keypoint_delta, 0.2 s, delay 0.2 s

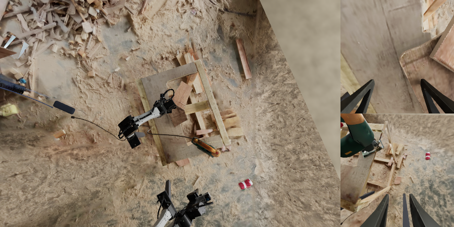R 194 1261 -387, 46 80 38, 53 10 -84, 40. L -57 1396 206, -2 98 22, 100 1 3, 90. Camera 2164, 0 99 12, 100 0 0

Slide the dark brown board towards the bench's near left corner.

R500500500498500504502500496 L495516498493507494485495496
